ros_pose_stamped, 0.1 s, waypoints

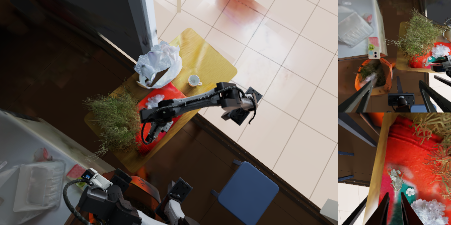R 279 80 56, -8 32 -94, 99 14 -3, 25. L 274 352 301, 46 0 -89, -2 -100 -1, 93. Camera 183 116 1089, 10 -13 -99, -78 -63 0
right_pose: {position: {x: 0.2789, y: 0.0796, z: 0.0558}, orientation: {x: -0.649, y: -0.742, z: -0.097, w: 0.136}}
right_gripper: {position: 0.0251}
left_pose: {position: {x: 0.2741, y: 0.3517, z: 0.3005}, orientation: {x: -0.972, y: 0.010, z: -0.237, w: 0.001}}
left_gripper: {position: 0.0932}

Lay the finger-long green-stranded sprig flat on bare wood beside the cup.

right_pose: {position: {x: 0.2786, y: 0.0872, z: 0.0667}, orientation: {x: -0.643, y: -0.743, z: -0.115, w: 0.145}}
right_gripper: {position: 0.0257}
left_pose: {position: {x: 0.2741, y: 0.3516, z: 0.3005}, orientation: {x: -0.972, y: 0.010, z: -0.237, w: 0.000}}
